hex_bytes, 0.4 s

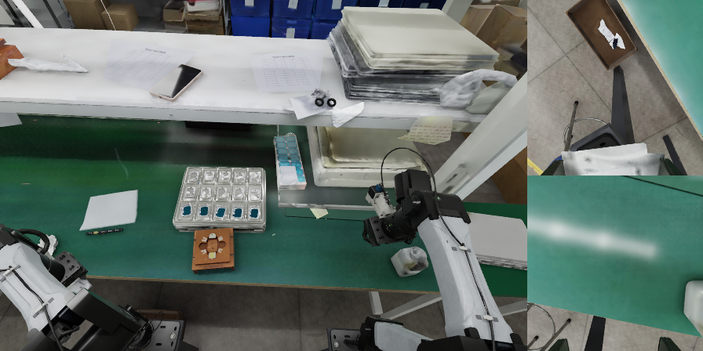R 321 637 298, -5 97 22, 98 1 18, 56. L -465 680 173, -6 100 3, 60 1 80, 57. Camera 1466, 2 79 62, 100 -2 0

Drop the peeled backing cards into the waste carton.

80080080080080080061E7F57F97F97FF7FE7F9D29
